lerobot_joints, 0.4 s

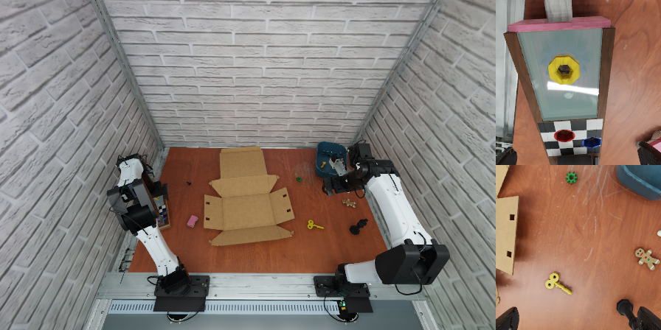R joints 0 81 84 -71 -5 -12, 311 -290 231, 35 8 -93, 22 -97 0, 94. L joints 29 119 98 -76 0 9, 325 473 85, -12 -6 -99, 33 -94 2, 89. Camera -124 64 901, 63 -1 -78, 0 -100 1
{"right_j1.pos": -0.2, "right_j2.pos": 80.9, "right_j3.pos": 83.8, "right_j4.pos": -71.3, "right_j5.pos": -4.7, "right_j6.pos": -12.3, "right_grip.pos": 100, "left_j1.pos": 28.6, "left_j2.pos": 118.5, "left_j3.pos": 97.5, "left_j4.pos": -75.9, "left_j5.pos": 0.1, "left_j6.pos": 9.2, "left_grip.pos": 95}

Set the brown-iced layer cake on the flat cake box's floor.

{"right_j1.pos": -0.2, "right_j2.pos": 80.9, "right_j3.pos": 83.8, "right_j4.pos": -71.3, "right_j5.pos": -4.7, "right_j6.pos": -12.3, "right_grip.pos": 100, "left_j1.pos": 28.9, "left_j2.pos": 120.2, "left_j3.pos": 95.6, "left_j4.pos": -74.9, "left_j5.pos": -1.7, "left_j6.pos": 7.9, "left_grip.pos": 94}
